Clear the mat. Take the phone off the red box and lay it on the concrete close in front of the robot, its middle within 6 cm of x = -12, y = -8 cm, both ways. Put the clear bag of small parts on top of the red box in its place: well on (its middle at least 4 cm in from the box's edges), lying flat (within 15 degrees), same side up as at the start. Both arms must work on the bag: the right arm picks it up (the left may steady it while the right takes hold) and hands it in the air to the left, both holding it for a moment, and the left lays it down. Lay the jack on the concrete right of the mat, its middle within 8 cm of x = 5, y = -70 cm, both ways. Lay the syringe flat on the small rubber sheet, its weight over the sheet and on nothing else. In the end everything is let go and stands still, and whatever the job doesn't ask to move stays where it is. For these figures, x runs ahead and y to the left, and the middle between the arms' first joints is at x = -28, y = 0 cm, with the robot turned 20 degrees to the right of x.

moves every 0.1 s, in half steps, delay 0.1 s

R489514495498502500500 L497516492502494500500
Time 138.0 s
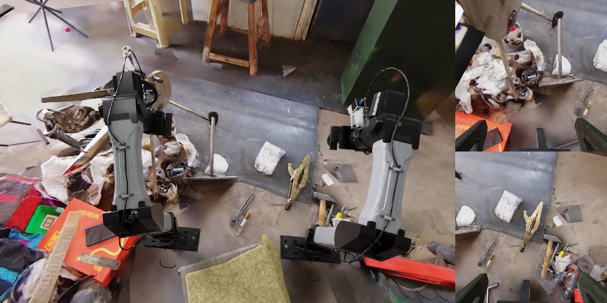C559 R596661356502589545600501493092 L446660368503589546600500493092

R479530490496504502500 L494532485504488500500
R464546484496508502460 L489548473506478501500
R456548479498510500460 L484552464510472503500
R454552475498514500463 L478556457510468503500
R456554475498518498481 L477560457510466503500
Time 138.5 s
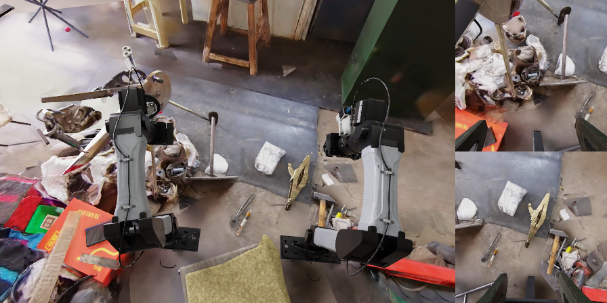C559 R589671353500592540600503493048 L445671364500588548600499502092

R458558475498520498492 L476562459510464503500
R460558476498520500500 L476564461510464503500
R462558476498522500500 L472564461510462503500
R460558478498522500500 L470564461510460503500
R460558480498522500500 L468562460508458503500
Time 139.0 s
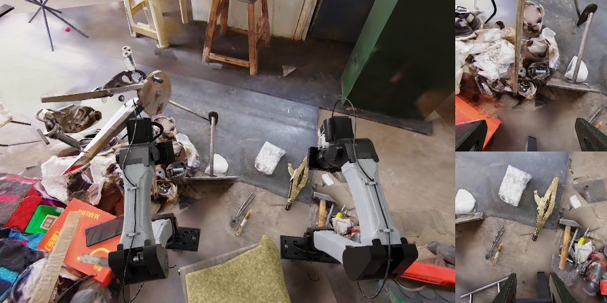C559 R578685348502594535599503487035 L442686356489585551597499522092

R462558480498522500500 L464560460508456501500
R462558480500522498500 L458558459506454499500
R462558480500522498500 L456556459506454497500
R462556482500522500500 L450554458505450494500
R462556484500522500500 L448552458503450492500
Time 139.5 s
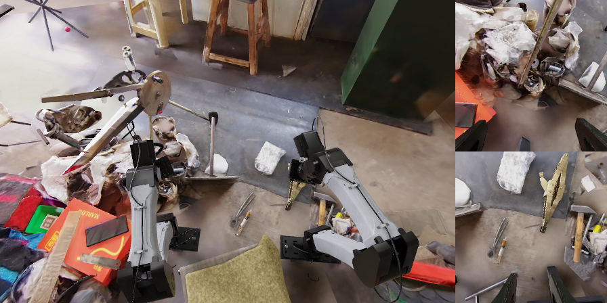C559 R568698343504596529598502481035 L437700348479585548590498544092

R460560484500522500500 L446548458503448490500
R460566482498522500500 L446544458501448490500
R460568480496522500500 L448540458502450486500
R460566482496522498500 L448538462502452484500
R460566482496522498500 L449534466500456482500
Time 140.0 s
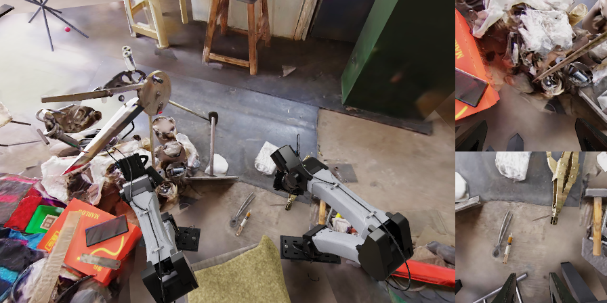C559 R557712338505597525596502473035 L424711337467587537565493575092

R460566482496520500500 L453536467498458478500
R460566482498520500500 L453532469498460478500
R460566482498520500500 L453528471498460478500
R460566478496520498500 L451522472498460478500
R460566478496518498500 L446514476500460480500
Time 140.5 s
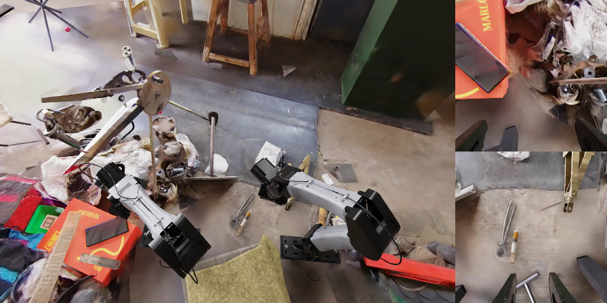C559 R547726334507598520594501465035 L414720327471594521536491593092

R458568477496518500500 L436500481502458482500
R456568477496518500500 L427494484504458486500
R456568475494518501500 L423492486503456488500
R456568475494518501500 L426496482501456488500
R458570477494516501500 L426496482501454488500
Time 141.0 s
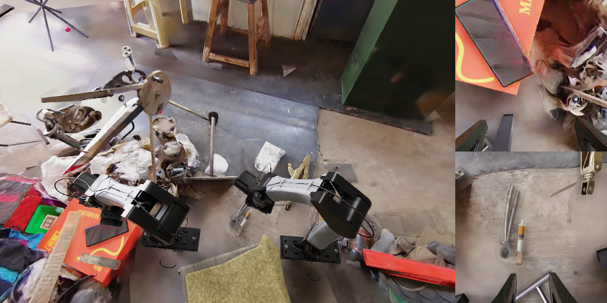C559 R537741330508599515591499458035 L405726320486599508505493600092

R460572478494514501500 L424498478499454488500
R463572486496512502500 L426504476500454486500
R469566493498512502500 L430508474500456486500
R474548497500508502500 L446504482501466492500
R477538504502506504500 L455508487500476498500
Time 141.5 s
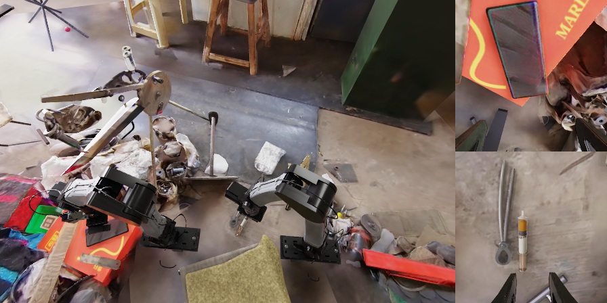C559 R532757326511599509587495452035 L393730314498600501476498597092

R477534508504504504500 L463510490500482500500
R481532508 L463514490502484500500
R485528506 L463512490502486502500
R481520508 L464504494502490504500
R483516510 L466502498503492506500
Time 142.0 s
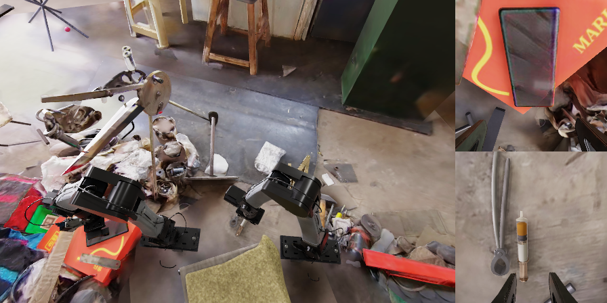C559 R531764325511599508586495450035 L391735311503600500467501594092

R483516510 L468502499503494508500
R483516510 L470504497503494506500
R485516510 L476508495502496504500
R485514512 L478510496
R485508510 L480504498
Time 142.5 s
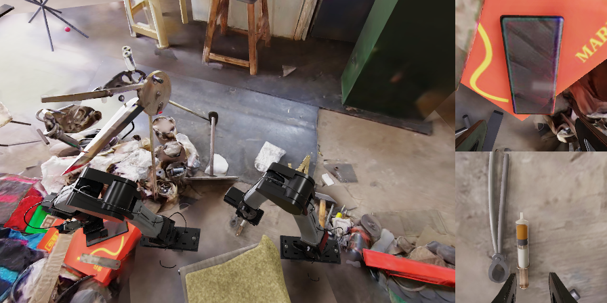C559 R531768325510599508586495449035 L389737310503600500464501593092

R485504510 L484500498
R485500512504500504500 L486498498
R485500512504500504500 L486498498
R485500510 L486498498
R485500510 L488498501
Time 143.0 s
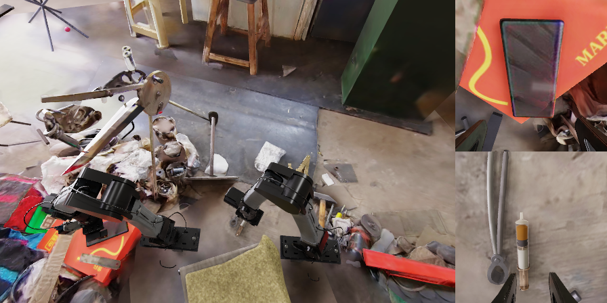C559 R531769325510599508586495449035 L388738309502600500463501593092

R489500509 L490498501
R493500507 L490496503
R498500504 L490494503
L492496503
L496498502
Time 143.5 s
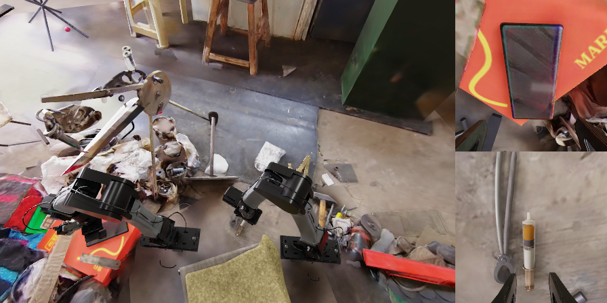C559 R529769326508599509586497449035 L387738309502600500463500593092

hold
hold
R491514507504500500500 L506520497500500498500
R481526512504500502500 L513540493499500494500
R483544508 L515558490499500492500
R490554501 L521568488499500490500
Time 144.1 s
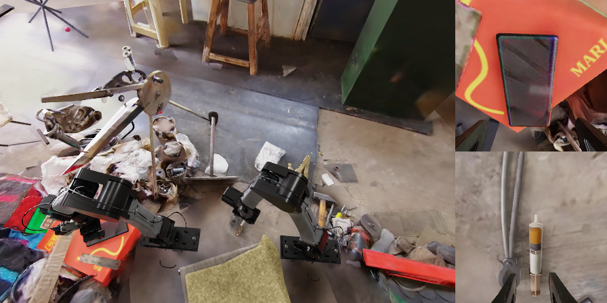C559 R527772328507599511586500449035 L384740309499600501462499593092

R498538496 L527552489499500490500
R508532499500502498500 L533546494497502490500
R507528509500504500500 L531542495499502492500
R511528509 L533540496499502490500
R511524505 L537536496499502490500
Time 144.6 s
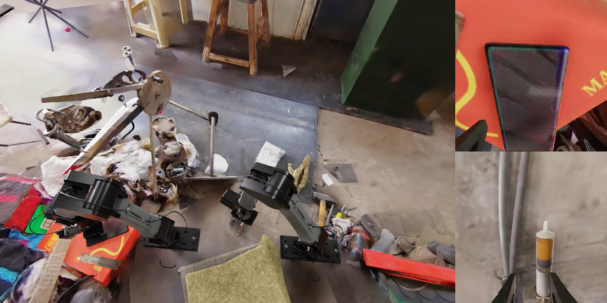C559 R526780329506599511586500449035 L383749309499600501462499592092

R507520507 L533532496499502492500
R506518505 L533530496499502492500
R505518507 L535530494497502490500
R508512505 L533524494497502490500
R506506499 L526516497499502494500
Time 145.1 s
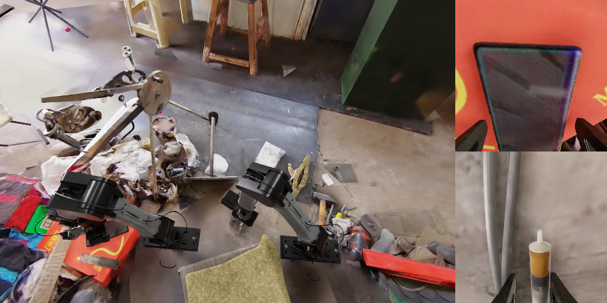C559 R527785329507599510585499448035 L384753309500600501462499592092

R505502494500498498500 L518508498
R507502489498496498500 L514506500
R510502485 L512504499500502498500
R510502485 L512504499
R510502485 L512502499
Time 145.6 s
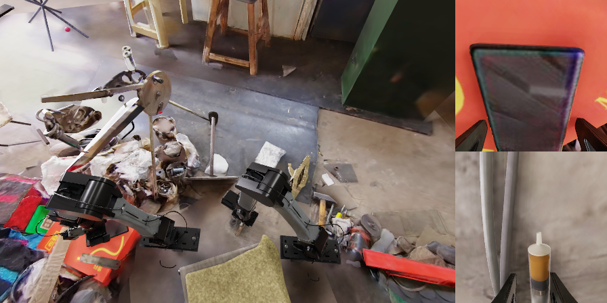C559 R527785329507599510585499448035 L383754309500600501462499592092

R511502487 L514502498
R511502487 L514502498
R511500487 L514502498
R509500491 L514502498
R507500495 L514502498
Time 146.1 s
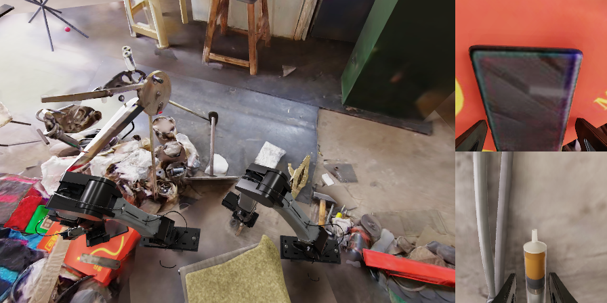C559 R528785328508599510586499449035 L383754309499600501462499593092

L514502498
L508500499
L506500499
L506500499
L504500500
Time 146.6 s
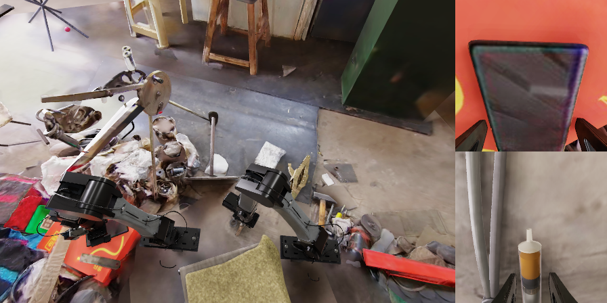C559 R528785327508599510586498449035 L384754308500600501463499593092

L504500500
hold
hold
R498498502500500498466 L502498500498500498460
R498498502500500498466 L502500500498500498460
R496498504500500500484 L498500500500500500460
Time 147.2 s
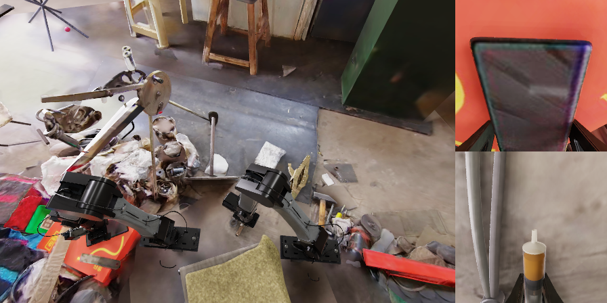C559 R528785327508599510586498449018 L385754308500600501463499593075

R496498504500500500484 L498500502500500500460
R496498504500500500484 L498500502500500500460
R494474503 L502472500
R491452505 L504444496
R487420509504500504490 L498426498
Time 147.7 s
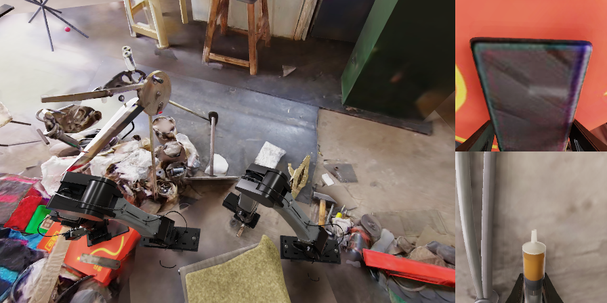C559 R530784326511599508586494449018 L387753308504600501463501593076

R483402512505500509490 L478418500503500512490
R489422507505500507490 L468440502502500514490
R494452503504500504490 L461462504502500514490
R504474498 L462476502503500512490
R506478497 L466480502503500512490
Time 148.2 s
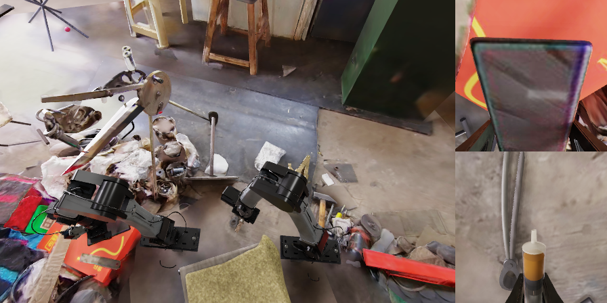C559 R527771328508599510586498449018 L390744307506600500463502593076

R502474500 L466480502503498512490
R500472500 L466480502501498512490
R500478500 L472482501501498510490
R500486500 L480486502501498508490
R502490498 L492494499
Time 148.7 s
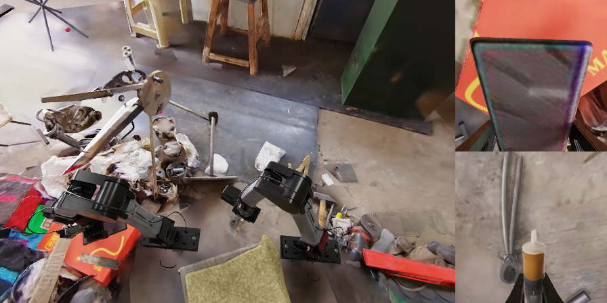C559 R527768328509599509586497449018 L387742308502600501463500593076

R502492498 L496498500
R502492498
R502492498
R502492500
R502494500
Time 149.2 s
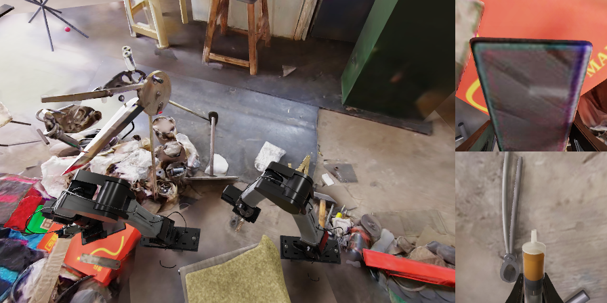C559 R527767328508599510586498449018 L387742308501600501463499593076

hold
hold
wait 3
R517500508500504500490 L515502512500508500490
R532500516500508500490 L530506523500518500490
R555500528500514500490 L554512538500528498490
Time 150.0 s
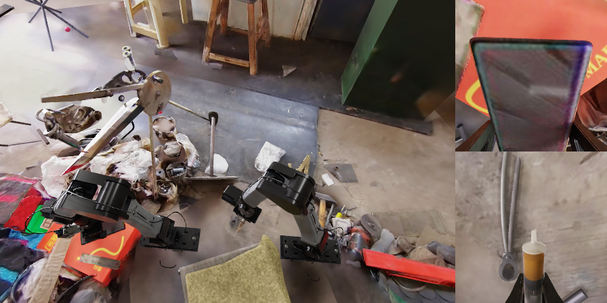C559 R529767327509599509586497448018 L385741308499600501463498593076

R566500539502520502490 L583524547499538492490
R572500544502520502490 L597528549497542490490
R572500542502518502490 L597528549497544490490
R574502542502518500490 L596526547497544492490
R574502542502518500490 L596528545497544492490
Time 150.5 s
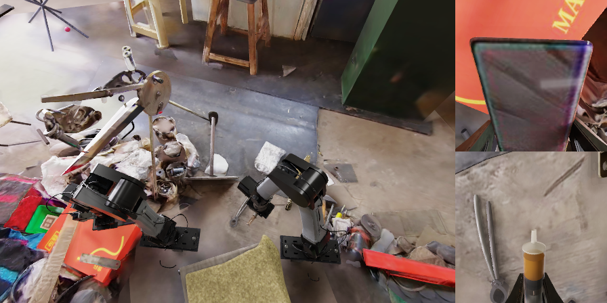C559 R542766333511599508577497437018 L395742318498600502483497598076

R574500544502518500490 L598528541495544491490
R574500544502516502490 L599528535495544491490
R576500544502516502490 L601528529495544491490
R576500542502516502490 L602528523495544493490
R574500542502516502490 L603528519493544493490
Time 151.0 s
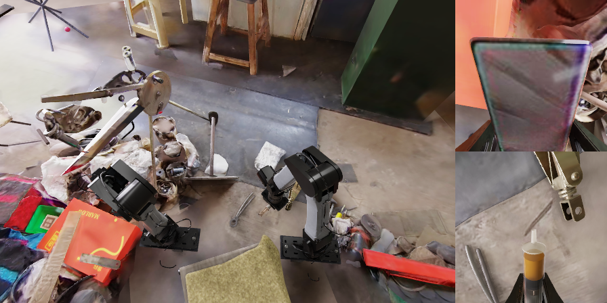C559 R560766341512599505564496424018 L412745330498600503517497599076

R574500544502514502490 L603528513493542493490
R571500546502514502490 L602528507493540493490
R571500552504514502490 L602526501491540493490
R570502558504516502490 L603526495490540495490
R573504554502516502490 L601528493490540495490
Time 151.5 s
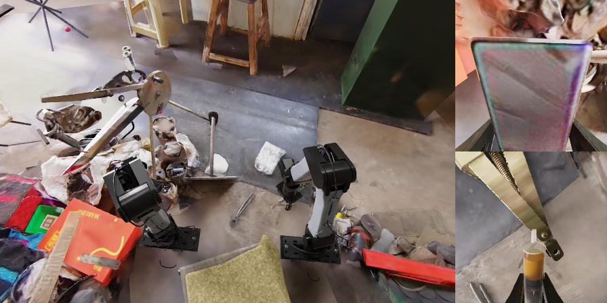C559 R574766347513599504554497416018 L428748338499600504544497590076

R575508548500516502490 L598528485490538497490
R576512540498516502490 L597528478490538497490
R576514540498518504490 L596528470488536497490
R576514542498518504490 L592528466488536499490
R576514544498518504490 L589528459486536498490
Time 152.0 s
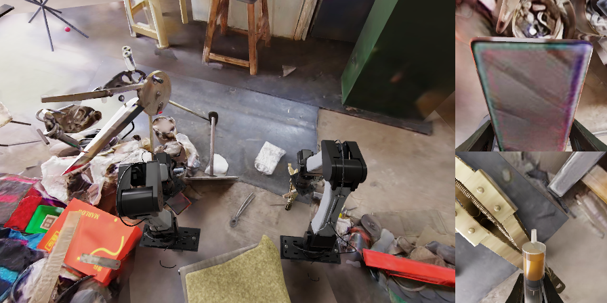C559 R590765356513599504540499408018 L447750342500600505570496571076

R576514544500518504490 L588530453484536500490
R578514545500518504490 L582532447484534502490
R578514545500520504490 L580532446486534502490
R578516545500520504490 L574530448485532504490
R578516545500520504490 L572530449485534506490
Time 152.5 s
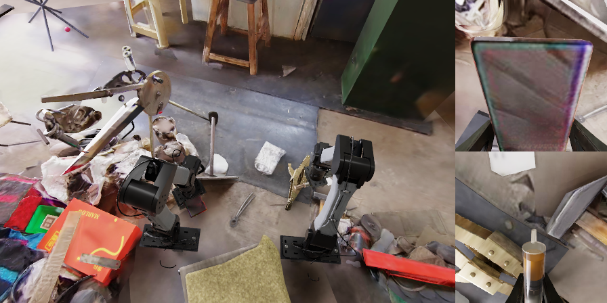C559 R608765364514599501524498403018 L469753341503600505589495545076

R580518543500520504490 L573526458489534505490
R582518543502520504490 L578522470494534503490
R582518541502522504490 L577520472494534503490
R582518541502522504490 L574524470493536505490
R582518541502524504490 L574524470493536507490
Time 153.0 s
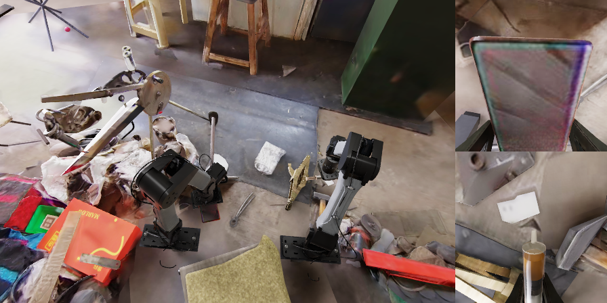C559 R624765372514599499511497401018 L486755336503600502598496519076

R582520543502524502490 L572524470493538507490
R582526543502526502490 L568524471493538507490
R582532543502526502490 L562524471493538509490
R563532531502520502490 L535524472493528509490
R565530527502522502490 L539524470495532510490
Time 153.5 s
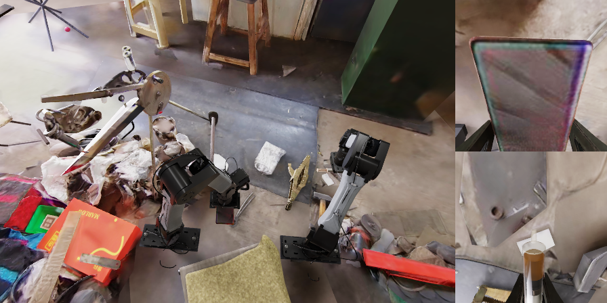C559 R639766381513599497497498400018 L505757335505600502600495495076

R569526528500524504490 L546526469495536511490
R583534535502526502490 L554534462495544513490
R589544534504528500490 L549538459495544513490
R576548526504524500490 L531538459492540515490
R553572514502520502490 L528536465494538515490
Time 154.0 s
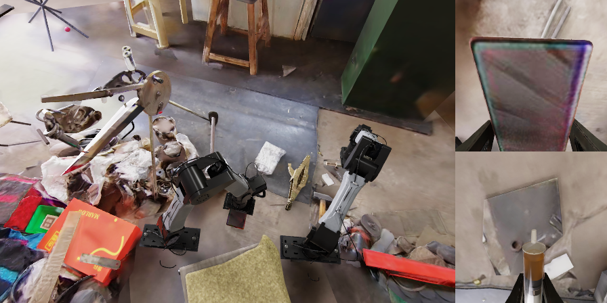C559 R651767387513599496486498401018 L518759332505600501597496475076

R537592508500516502490 L535534470495538511490
R524594501500512502490 L533530473497534510490
R513588491498508504490 L533542475497534510490
R511574489500508502490 L535556474497534512490
R515558496502506500490 L523580474496530514490
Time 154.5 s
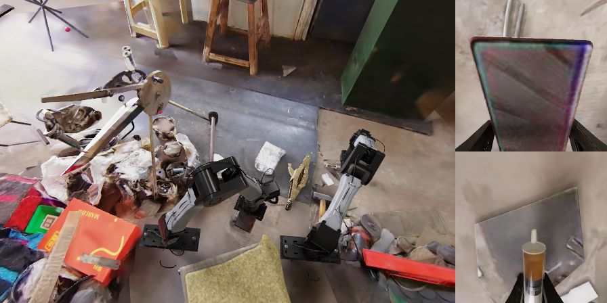C559 R657779390512599494479496402018 L530762329504600500590497457076

R517554496502506500490 L511592477496526514490
R515538494502506500490 L494598485497516512490
R513524491502506500490 L487600489497510512490
R513518491502506500524 L481588492497506512490
R511520489502506502524 L477578493497504510490
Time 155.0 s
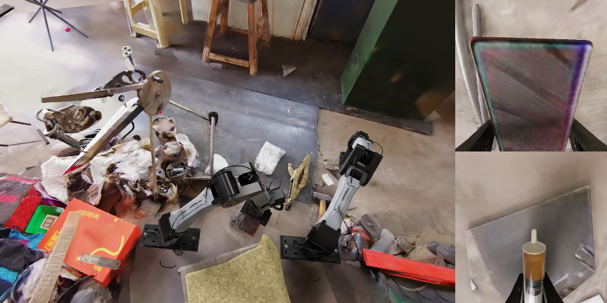C559 R657784390512599494479497402018 L537776328502600499585498447076

R511520489502506502517 L474562495497504510490
R511518489 L473554493497504510490
R509490491 L480534496497504508490
R509462491 L486518498500502504490
R507432493 L486514496500504504514
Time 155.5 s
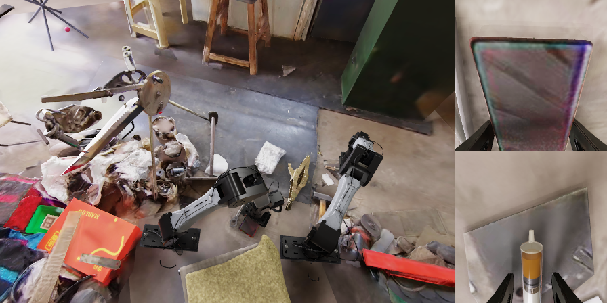C559 R657784389511599493478496403040 L537784328502600499585498447076

R510400505506502499500 L483514494499504506514
R514384516509500495500 L481514494497504506512
R495392506511490493505 L481514494497504506500
R473410489511480491505 L481514494497504506500
R471438485509478493500 L481514492499504506500
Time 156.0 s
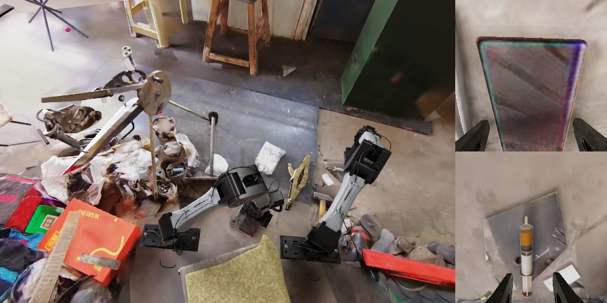C559 R656768387512599495478498402043 L538784329503600499585497447088

R458456483509468491505 L481486492499502506500
R443470484511460489505 L481458492497502506500
R432476477507458489508 L479430494
R437476483507458489506 L484408498
R449476486507462489500 L484408500
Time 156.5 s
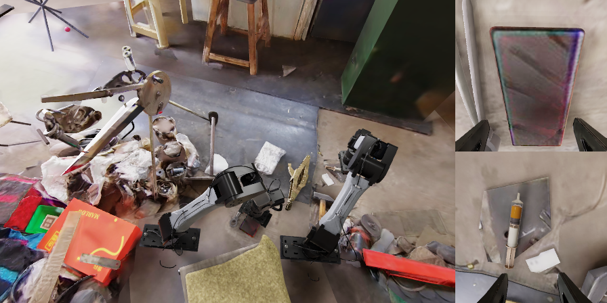C559 R648763381518598504494505400052 L536780328500600498584499446088

R451478485507462489506 L464418502
R451478485509462489506 L445428502
R453480487507462491500 L437440501
R443480484509458489505 L441446502
R436480481511454487505 L444452500
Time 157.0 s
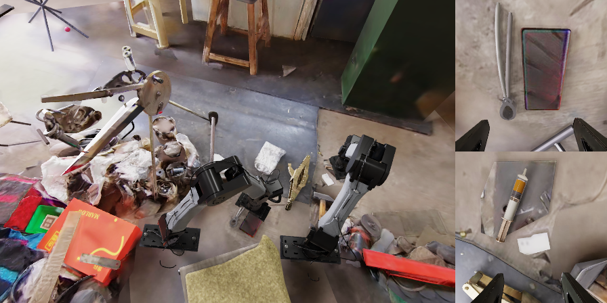C559 R637760376524596515519511402061 L531761330502600499584498446088

R424480476511450487508 L456470497
R420480477511448487506 L468486495
R420482477511446487508 L477500489497502506500
R420482477511446487505 L475502487497500506500
R420484475509446489508 L477502489497500506500
